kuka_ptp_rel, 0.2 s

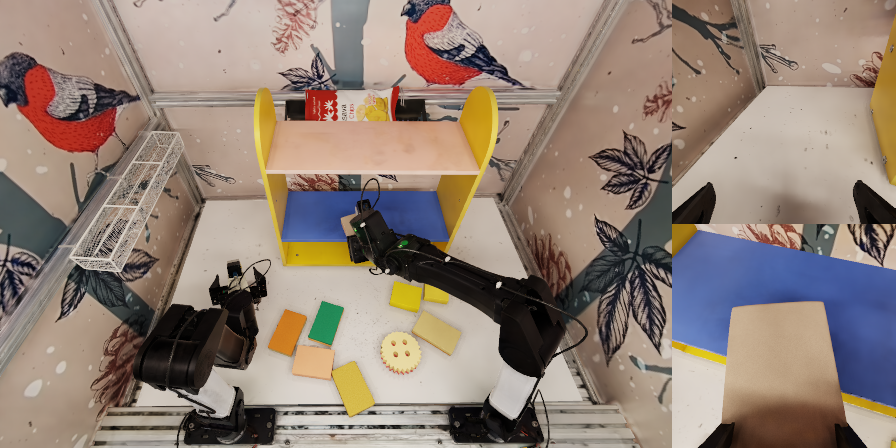R joints 43 103 84 -26 22 18, 404 -13 194, 72 17 -67, 25 -97 2, 58. L joints -7 91 9 72 -26 2, 346 337 116, 92 34 -17, 32 -94 -12, 94. Camera -122 57 898, 64 0 -77, 0 -100 -1

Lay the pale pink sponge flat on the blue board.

R: PTP_REL {A1 -2.00, A2 7.13, A3 6.01, A4 1.56, A5 0.68, A6 0.42}
R: GRIP(18.2)
